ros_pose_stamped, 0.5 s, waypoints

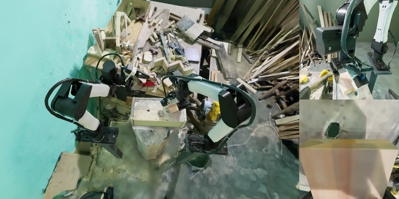R 223 -131 173, 3 3 -100, 91 42 4, 73. L 233 62 343, -11 -99 0, -99 11 2, 92. Camera -199 13 1020, 45 3 -89, 9 -100 2
right_pose: {position: {x: 0.2226, y: -0.1311, z: 0.1730}, orientation: {x: 0.538, y: 0.842, z: 0.020, w: 0.004}}
right_gripper: {position: 0.0730}
left_pose: {position: {x: 0.2334, y: 0.0625, z: 0.3431}, orientation: {x: 0.477, y: -0.523, z: 0.466, w: 0.530}}
left_gripper: {position: 0.0918}

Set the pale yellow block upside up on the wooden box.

right_pose: {position: {x: 0.2234, y: -0.1247, z: 0.2168}, orientation: {x: 0.548, y: 0.831, z: 0.083, w: -0.046}}
right_gripper: {position: 0.0596}
left_pose: {position: {x: 0.2335, y: 0.0626, z: 0.3430}, orientation: {x: 0.478, y: -0.523, z: 0.466, w: 0.530}}
